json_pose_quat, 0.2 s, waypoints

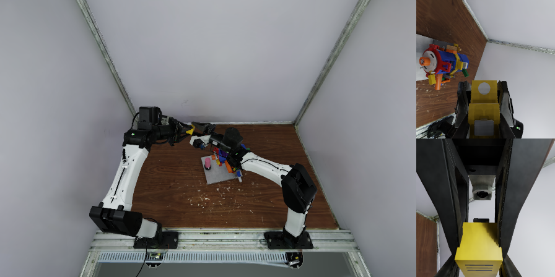R 388 128 361, 47 87 16, 32 -34 89, 43. L 358 144 379, 49 -75 -44, 30 -33 90, 28. Camera -130 49 910, 64 2 -77, 0 -100 -2
{"right": {"position": [0.388, 0.128, 0.361], "rotation": [0.015, 0.297, 0.575, 0.762], "gripper": 0.043}, "left": {"position": [0.358, 0.144, 0.379], "rotation": [0.513, 0.804, 0.270, 0.131], "gripper": 0.028}}

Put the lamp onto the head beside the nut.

{"right": {"gripper": 0.015}, "left": {"gripper": 0.015}}
